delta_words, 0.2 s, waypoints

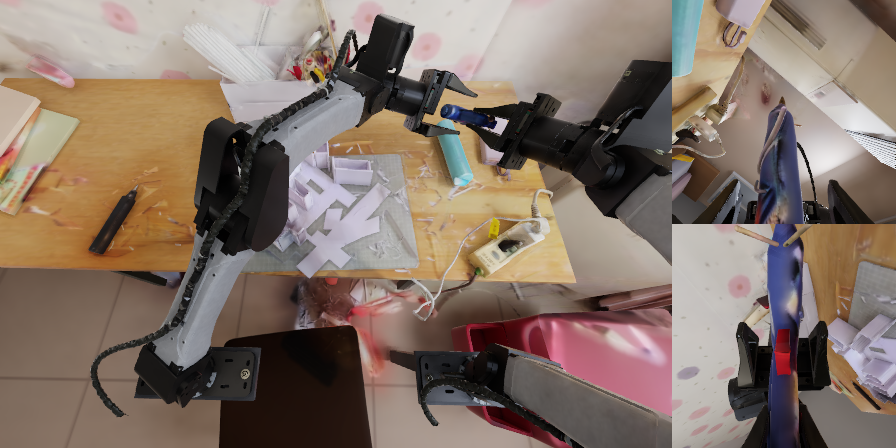R 228 330 331, -55 38 75, -27 77 -58, 21. L 228 370 384, 97 22 -14, 26 -77 59, 63. Camera 1291, -1 92 40, 100 1 0

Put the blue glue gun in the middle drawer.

R right 19 up 8 near 18 tipaway 1 close 21 L left 27 up 5 away 2 tipaway 0 open 1
